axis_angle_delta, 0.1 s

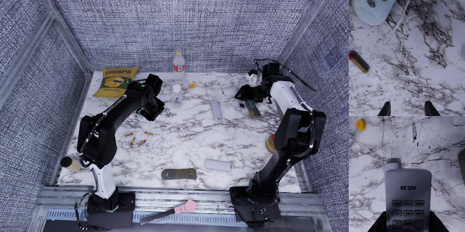R 431 -317 136, 41 35 -84, -2 -92 -39, 44. L 366 99 113, 13 -16 -98, 70 -69 21, 35. Camera -100 20 882, 51 0 -86, -5 -100 -3

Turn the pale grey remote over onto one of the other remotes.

right position: 1.0 -5.9 -2.6; rotation: -0.88 0.27 0.40 17.7; gripper: 3.0
left position: -0.8 2.5 -2.1; rotation: 0.76 0.65 -0.05 12.5; gripper: 3.4
